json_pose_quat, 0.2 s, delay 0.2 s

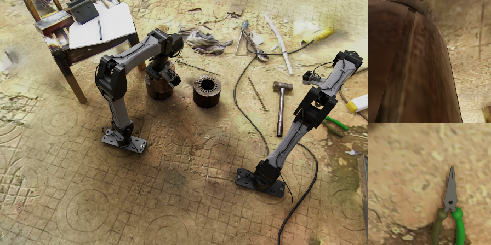R 398 -471 154, 1 -1 -100, 91 -42 2, 58. L 269 252 182, 6 29 -96, -97 22 1, 37. Camera -460 -131 1135, 49 16 -86, 32 -95 0
{"right": {"position": [0.398, -0.471, 0.154], "rotation": [0.008, 0.843, 0.538, 0.003], "gripper": 0.058}, "left": {"position": [0.269, 0.252, 0.182], "rotation": [0.112, -0.615, 0.774, 0.096], "gripper": 0.037}}

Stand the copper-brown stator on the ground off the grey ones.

{"right": {"position": [0.397, -0.446, 0.159], "rotation": [0.008, 0.844, 0.536, 0.004], "gripper": 0.057}, "left": {"position": [0.247, 0.255, 0.164], "rotation": [0.065, -0.610, 0.776, 0.148], "gripper": 0.000}}
